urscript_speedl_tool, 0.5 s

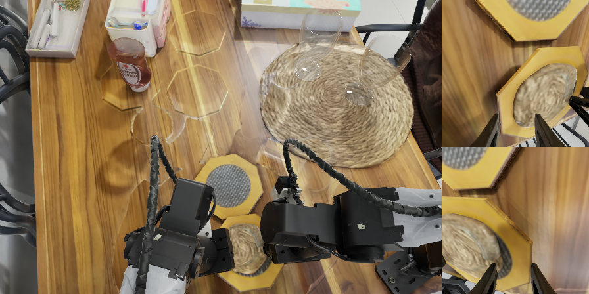R 105 666 84, -32 95 -3, 94 32 12, 39. L -3 656 70, 34 94 8, 92 -35 16, 39. Camera 714, 0 92 40, 100 0 0

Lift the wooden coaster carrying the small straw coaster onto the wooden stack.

speedl(in_tool([0.115, -0.004, 0.002, 0.00, -0.01, -0.01]), a=5) # right
rq_move(150) # right
speedl(in_tool([0.111, -0.005, -0.001, -0.01, 0.01, -0.02]), a=5) # left
rq_move(150) # left
